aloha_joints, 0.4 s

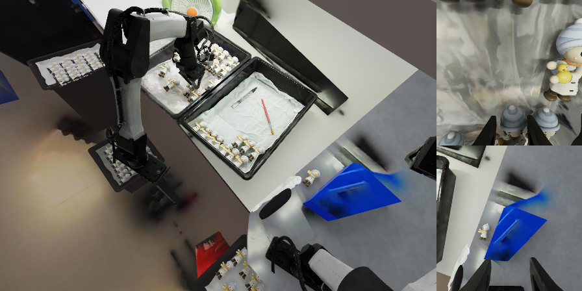R joints -13 77 99 -85 -7 -11, 272 -352 314, 46 1 -89, 0 -100 -1, 42. L joints 5 116 88 -65 7 17, 368 322 59, -4 -13 -99, -20 -97 14, 34. Camera -84 -76 715, 37 23 -90, 53 -85 0
[0.087, 2.031, 1.541, -1.139, 0.127, 0.295, 0.36, -0.231, 1.345, 1.736, -1.490, -0.120, -0.198, 0.45]

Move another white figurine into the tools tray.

[0.091, 2.016, 1.594, -1.260, 0.121, 0.297, 0.43, -0.231, 1.345, 1.736, -1.490, -0.120, -0.198, 0.45]
